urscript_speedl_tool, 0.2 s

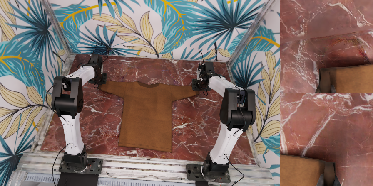R 375 837 589, 9 89 45, 100 -7 -7, 11. L -236 842 627, -6 92 39, 100 8 -5, 11. Camera 884, 2 84 54, 100 -2 0

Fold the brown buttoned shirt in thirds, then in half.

speedl(in_tool([-0.005, -0.003, 0.001, -0.02, -0.02, 0.00]), a=5) # right
rq_move(255) # right
speedl(in_tool([-0.002, 0.000, -0.001, -0.01, -0.02, 0.03]), a=5) # left
rq_move(255) # left
